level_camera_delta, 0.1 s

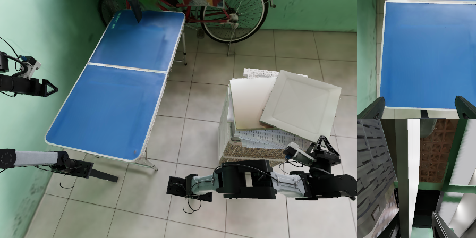R 462 644 201, 33 5 94, 0 -100 5, 42. L -622 558 440, 10 88 47, 98 -2 -18, 92. Camera 864, -8 90 44, 100 9 0

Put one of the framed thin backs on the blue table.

R507510505500502504496 L500500500
